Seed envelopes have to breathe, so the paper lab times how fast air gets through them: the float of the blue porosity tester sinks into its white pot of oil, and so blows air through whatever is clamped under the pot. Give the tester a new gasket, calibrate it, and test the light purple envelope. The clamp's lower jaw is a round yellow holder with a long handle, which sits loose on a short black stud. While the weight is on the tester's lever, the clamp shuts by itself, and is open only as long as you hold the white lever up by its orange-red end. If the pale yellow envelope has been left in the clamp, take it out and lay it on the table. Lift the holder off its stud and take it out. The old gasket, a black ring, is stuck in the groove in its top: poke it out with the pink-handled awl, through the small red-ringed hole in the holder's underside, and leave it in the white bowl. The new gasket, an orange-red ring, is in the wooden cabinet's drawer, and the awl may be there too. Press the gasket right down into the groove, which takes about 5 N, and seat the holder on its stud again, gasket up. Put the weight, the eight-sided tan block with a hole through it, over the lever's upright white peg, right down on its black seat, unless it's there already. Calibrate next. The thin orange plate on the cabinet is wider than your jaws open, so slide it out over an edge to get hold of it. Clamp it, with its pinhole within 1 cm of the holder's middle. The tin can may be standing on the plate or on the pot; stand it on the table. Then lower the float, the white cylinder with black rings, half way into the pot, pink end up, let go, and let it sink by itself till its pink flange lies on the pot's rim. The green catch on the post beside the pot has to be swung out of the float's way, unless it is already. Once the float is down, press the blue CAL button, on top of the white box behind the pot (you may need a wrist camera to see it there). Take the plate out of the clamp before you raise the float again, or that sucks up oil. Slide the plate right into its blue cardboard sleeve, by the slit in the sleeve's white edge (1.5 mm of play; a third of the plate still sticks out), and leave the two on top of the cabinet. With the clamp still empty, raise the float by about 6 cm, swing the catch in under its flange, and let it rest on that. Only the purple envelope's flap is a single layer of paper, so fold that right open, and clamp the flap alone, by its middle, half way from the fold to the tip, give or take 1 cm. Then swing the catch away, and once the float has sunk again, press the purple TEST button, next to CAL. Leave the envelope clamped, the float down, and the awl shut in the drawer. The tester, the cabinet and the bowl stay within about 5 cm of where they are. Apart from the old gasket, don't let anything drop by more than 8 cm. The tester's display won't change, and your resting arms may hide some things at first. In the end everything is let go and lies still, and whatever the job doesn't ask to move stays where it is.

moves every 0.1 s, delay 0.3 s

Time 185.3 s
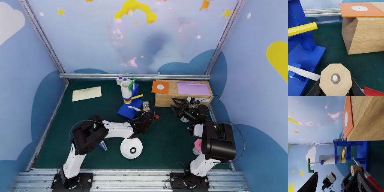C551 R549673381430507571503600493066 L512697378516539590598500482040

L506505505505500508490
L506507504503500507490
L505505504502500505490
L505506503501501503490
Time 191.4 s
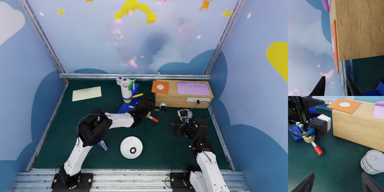C551 R554683353469549582594500535079 L521683400541518590491598485035

L495511514498496502500
L493510510498496501500
L493510506498495501500
L493509505498496501500
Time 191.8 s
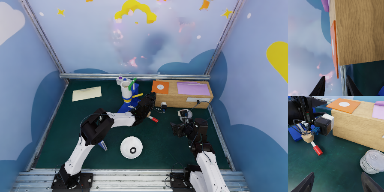C551 R554683353470549582594500535079 L522684402540517590491598485035

L493509505498496501500
L492509506498496501500
L492509506498496501500
L492509506498495501500
L494509505498496500500
L495507505498497500500
L496503504
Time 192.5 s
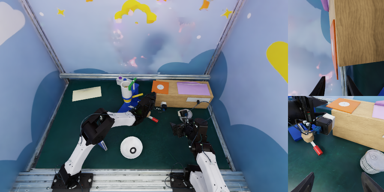C551 R554683353470549582594500535079 L522684403540517590491598485035

L497499503
L499497502
L500497500
L501498499
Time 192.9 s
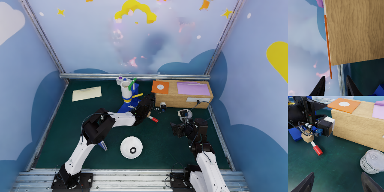C551 R554683353470549582594500535079 L521687404538520591490598483035

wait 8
L503490507505501497500
L506482514510501494500
L507483520511501494500
L505491522510501496500
L502499516507501499500
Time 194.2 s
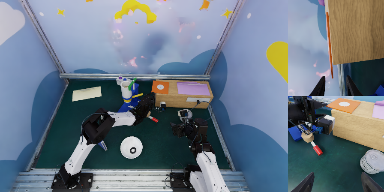C551 R554683353470549582594500535079 L520686404537519591492598483035

L502502512505501500500
L503502510504501500500
L504501510504501500500
L503502511503501500500
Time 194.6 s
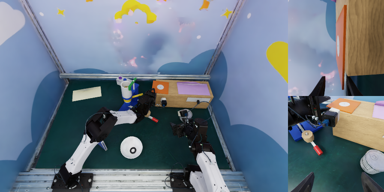C551 R554683353470549582594500535079 L522683411537509592498600491035

L502503509
L501506506501501502500
L501510503500501504500
L501511502499501504500
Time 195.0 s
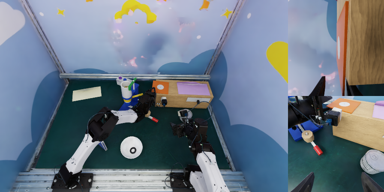C551 R554683353470549582594500535079 L523683413537507593499600493035

L501511502499501504500
L501510502499501504500
L501509502499501503500
L501508502500501503500
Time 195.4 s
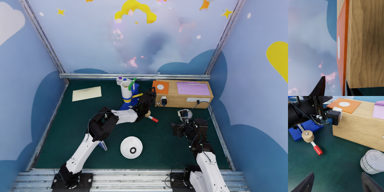C551 R554683353470549582594500535079 L522683414537507593498600493035

L501508502500501503500
L501507502
L500505501
hold
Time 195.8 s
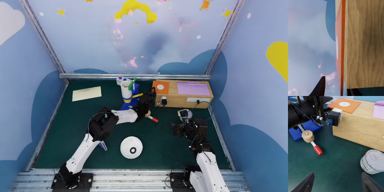C551 R554683353470549582594500535079 L523684414537508593497600493035

hold
hold
L500499500500500500465
L500499500500500499465
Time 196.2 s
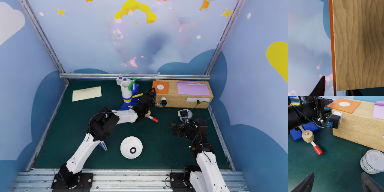C551 R554683353470549582594500535079 L523686414537509592495600493035

L500499500500500499486
L499509499497500502500
L499508499
L499507499
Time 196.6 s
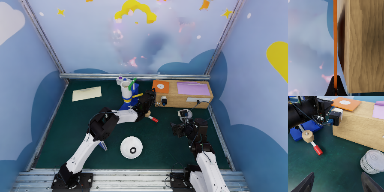C551 R554683353470549582594500535079 L523684415537506593497600495003

L502496489498503502498
L504485479498505502498
L505478473498507503498
L501470466501509501498
L501465460504512498498
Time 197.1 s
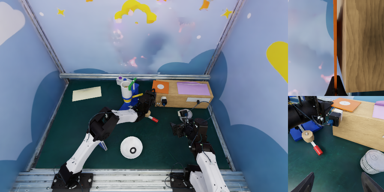C551 R554683353470549582594500535079 L523684414538507592497600494003

L499459454507515495498
L503458463508513494498
L501457461509514493498
L499456458509515493498
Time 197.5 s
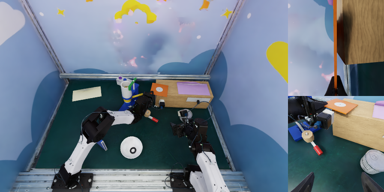C551 R554683353470549582594500535079 L520682408542511590493599491003

L493455451510516492498
L497455459510514492498
L496454460510514492498
L492453460510515491498
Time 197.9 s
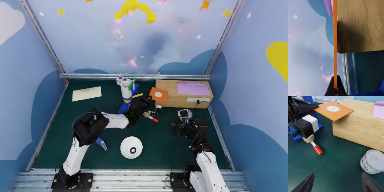C551 R554683353470549582594500535079 L516682396553513584491599490003

L486451455510517491498
L491450466510514490498
L489447469511513488498
L483446470512513488498
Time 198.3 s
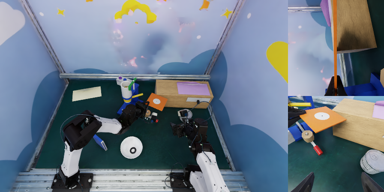C551 R554683353470549582594500535079 L512682383563516576488599490003

L475450465511514488498
L481449471512513488498
L482449471512514488498
L480453469511515489498
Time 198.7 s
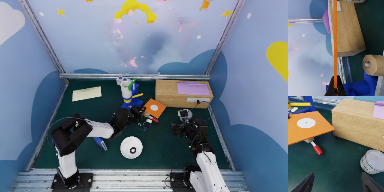C551 R554683353470549582594500535079 L506681373572517567487599489003

L473457465510516490498
L479458471510514490498
L480464471508515491498
L478472470505515493498
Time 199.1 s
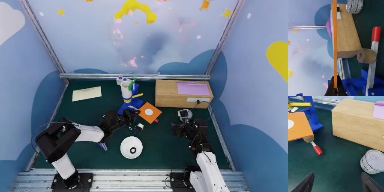C551 R554683353470549582594500535079 L499679366579515560489599490003

L472479467502516494498
L479479472502514495498
L477478477503512494498
L472478481503510493498
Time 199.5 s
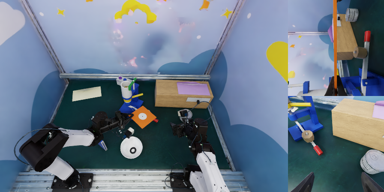C551 R554683353470549582594500535079 L488677358586514549490599489003

L463478483503509493498
L476477485504508494498
R495500502501497501500 L477477487505508494498
R489500504503493502500 L473481489505507494498
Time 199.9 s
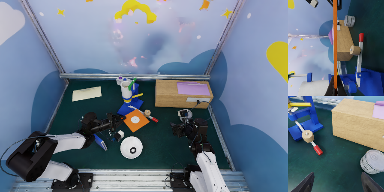C551 R554683353470549582594500535079 L477676354590513543492599487003

R484498506505489502500 L462483492504505494498
R487498505504490502500 L474481493506504495498
R486495506506490502500 L477477493509505496498
R485493506507489502500 L475477496510504497498
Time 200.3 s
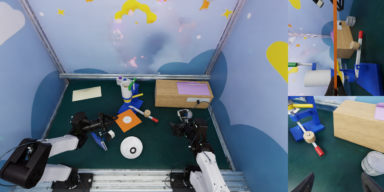C551 R552683353467547581593501538079 L466675353591510541495599486003

R483493507507488502500 L464478501510502497498
R485493506506489501500 L472480500510502498498
R481496508507486501500 L477481506510502499498
R476498511508482502500 L477482514510499500498
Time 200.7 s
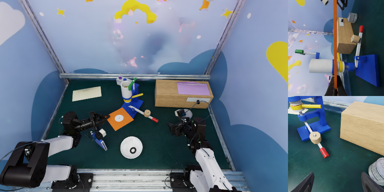C551 R549684355459546579589502545079 L457673354591507541498599486003

R479497510508484502500 L483482514510499500498
R476495514509482502506 L478480519511496500498
R473489518512479502506 L476480522511496501498
R477486517512482501500 L480481519510497501498
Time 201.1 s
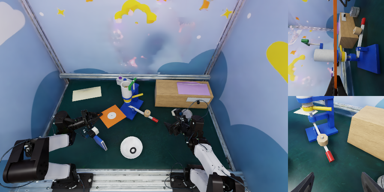C551 R543686357447542573582503558079 L445672358589504546501599489003

R479488516510483502500 L481486524509496501498
R479491512509484502500 L484492527507497501498
R477500512507482502500 L481497534506496501498
R482501509505486502500 L483494529506496501498
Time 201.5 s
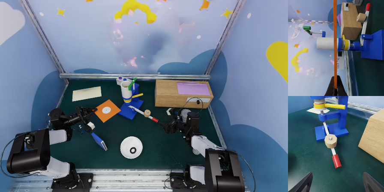C551 R537689361434540564571503571084 L438670365586502551501600494003

R483499511506487502500 L485493530507496501498
R482498515507487502500 L486494534508496502498
R479500519507486502500 L483497542507495501498
R484500515506489502500 L486495533506495501498
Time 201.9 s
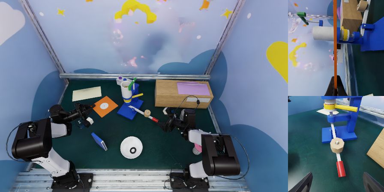C551 R531692363425537555560502580084 L432674374584502554502600493003

R488503512505491501505 L489495534506494501498
R490507510504493501505 L492495536506493502498
R490513512503493501500 L493499545506492502498
R492511510502495501500 L494499536505493501498
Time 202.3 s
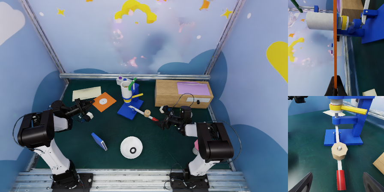C551 R526694367419534548551501586084 L429677383583502556502600493003

R495511506501497501500 L503502535505494502498
R497512503500498501500 L510504536505495502498
R497516502 L514505540505495503498
R498514501 L510501531505495502498
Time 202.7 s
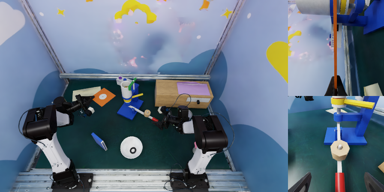C551 R524699370417534544546500589089 L425680395579502561502600494003

R498512502 L512499523505498502498
R498511503 L514496519506500502498
R498512504 L517495518507502502498
R499514503499500500493 L517494511506502501498
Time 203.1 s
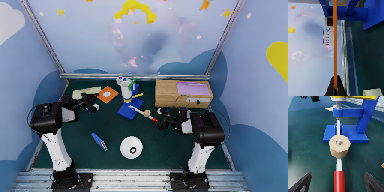C551 R524703370416534543546500589089 L429685404578504563501600493003

R501512502500500500493 L513492506505502501498
R502511502500500500495 L510490504506501501498
R502512501498501500500 L508488504506501501498
R503513501 L509489503506501501498
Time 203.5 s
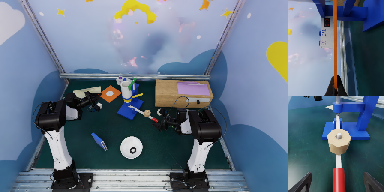C551 R524707371416534543546501589085 L434688408579504561500600494003

R504513501 L509488503506502501498
R504512500497501499500 L508488503506502501498
R502509498497501499500 L505488503506501501498
R501507497498501498500 L503489502506502501498
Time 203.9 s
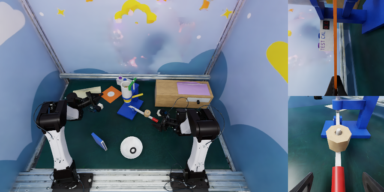C551 R524709371416534543546500589082 L435688407580504560500600493003

R501506497498501498500 L503489502506502501498
R503506499498502498500 L503489502506502501498
R503505500 L503488503507501501498
R502504500 L502487503507501501498
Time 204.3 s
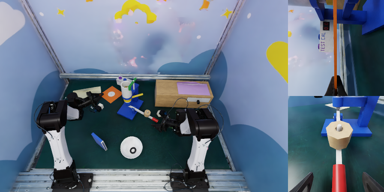C551 R524711371416534543546501589082 L436688407581504559500600493003

R502504500 L502488502506501501498
R502504500 L502491501505500501498
R501503500 L502495500503500501498
R501502499 L502496500
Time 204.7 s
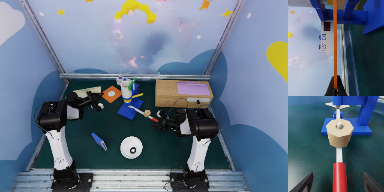C551 R524712370417535543547501589082 L436687408581503559500600495003

R501502499 L501497500
L501497500
L500497500
L500497500
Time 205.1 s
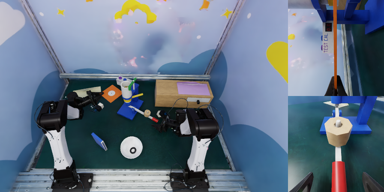C551 R524712371418536544548501588082 L437686408581502558499600498003

L499497500
L499498500
L499498500
L499498500
L500498500
L500498500
L500498500
R502494505501499502463 L500498500
R505488509502498504463
R502491505501498503480
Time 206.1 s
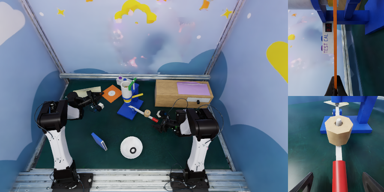C551 R524713370418537544548502588082 L437686408581502558499600499003

R498496500
R495499496
R496499497
R496499498500498501467
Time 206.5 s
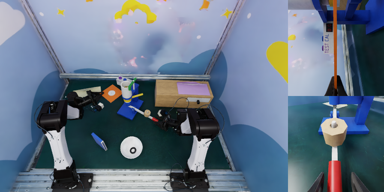C551 R525712372418536544548502588045 L437685408581502558498600499003

R496498498500498501467
R496498498500498501482
R497499501501499500492
R498499501501499500492
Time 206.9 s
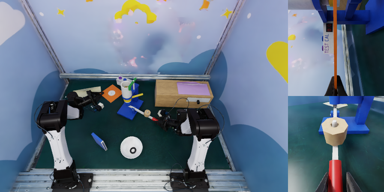C551 R525712371417536544548502588025 L437685408581502558498600499003

R498498501501499500492
R499492499501500505490
R500485497501500509490
R500483496502500511490 L503498499500501500498
R500481496502499512490 L506497498
R500479496501498513490 L509496498500502500498
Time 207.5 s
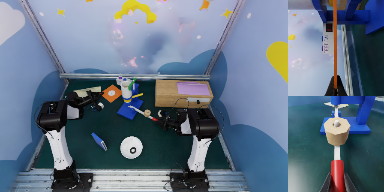C551 R525712371417535543547503588020 L437685408581502558499600499003

R500477495501498514490 L512495497500503500498
R501474495501498514490 L508497498
R501471495501497515490 L504499499
R501464497502497515490
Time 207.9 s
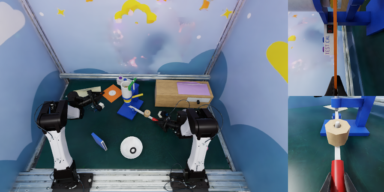C551 R525711370417531546548501588020 L438684407582502557498600499003

R501459497503496515490
R502456498504496515490
R501459498503496514490
R501458499504496514490
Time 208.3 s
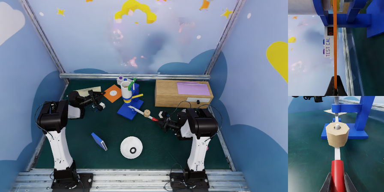C551 R525709369416527547549501587020 L440684407583502556498600499003

R500458499504496513490
R500457499504496513490
R499460500503496512490
R497460500504496511490
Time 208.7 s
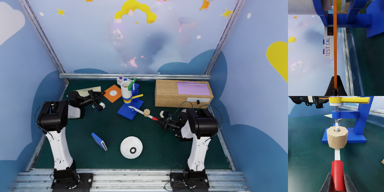C551 R525706369415522548549502587020 L440684407583502556498600498003

R495460499504495511490
R496464501504496510490
R498467503504497509490
R498468503504497508490
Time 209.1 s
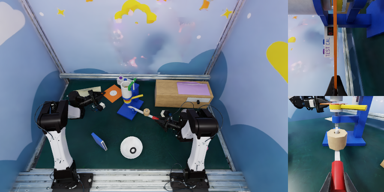C551 R525704369414519548549502587020 L440684407583502556498600498003

R498469503504497508490
R498470503504497508490
R498470503504497507490
R498470503504497507490
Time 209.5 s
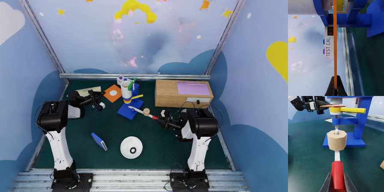C551 R525703369414518548549503587020 L440684407583502556498600499003

R498471503504497507490
R498471503504497507490
R498472503504497507490
R498475503504497506490
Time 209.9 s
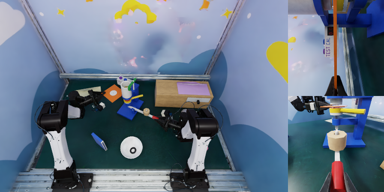C551 R525703369414517548549503587020 L440684407583502556498600499003

R499480503505497504490
R499485502506498502490
R498490501506498500490
R498494500506498499490
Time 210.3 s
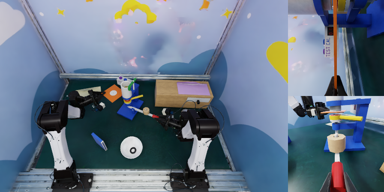C551 R525699369413514548549507587020 L440684407583502556498600499003

R499496499506498499490
R499498499506498499490
R499499499505499498490
R499499499505499498490
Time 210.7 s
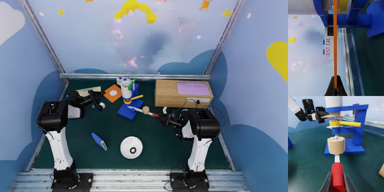C551 R525696370412511547548508587020 L440684407583502556498600499003

R499499499505499498490
R499499499505499498490
R499499499505499498490
R499499499505499499490
R499499499504499499490
R499499499504499499490
R499499499503499499490
hold
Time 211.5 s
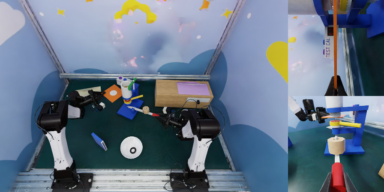C551 R525696370412511547548507588020 L440684407583502556498600499003

hold
hold
hold
hold
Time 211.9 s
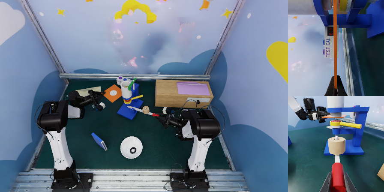C551 R525696370412511547548504588020 L440684407583502556498600499003

L507501498500502500498
L514501495500503500498
L522501493500505500498
L527501492500506500498
L529501491500507500498
L529501490500507500498
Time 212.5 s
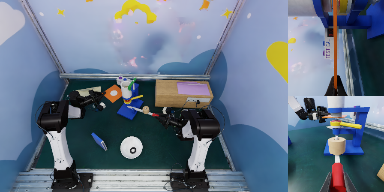C551 R525696370412511547547504588020 L442684407584502555498600499003

L529501489500507500498
L528501489500507500498
L521501491500505500498
L517501493500504500498
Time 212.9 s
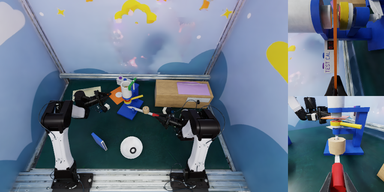C551 R525696370412511547547503588020 L451684404588502548498600499003

L514501494500503500498
L514501494500503500498
L513501494500503500498
L511501495
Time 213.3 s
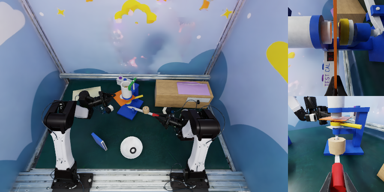C551 R525696370412511547547503588020 L458684402590502543498600499003

L509501496500502500498
L509500496500502500498
L509500495500503500498
L508500496
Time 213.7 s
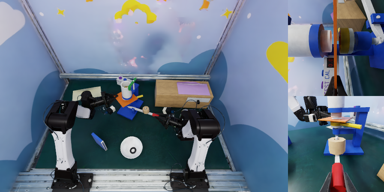C551 R525696370412511547547503588020 L462684400592502540498600499003

L505500497
L503500499
hold
hold
